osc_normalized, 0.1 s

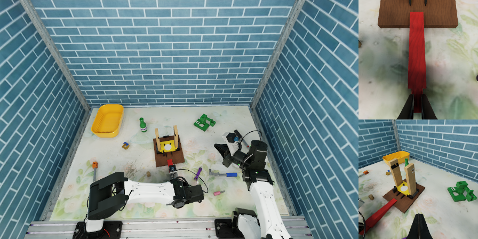R 285 -221 227, 68 69 -27, 71 -71 -2, 0. L 177 -28 45, 58 9 -81, 17 -98 1, 12. Camera -126 -45 914, 64 -1 -77, -2 -100 0

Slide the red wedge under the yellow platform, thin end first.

[0.000, 0.000, 0.000, 0.000, 0.000, 0.000, 1.00, 0.002, 0.001, 0.001, 0.000, 0.000, 0.000, 0.21]
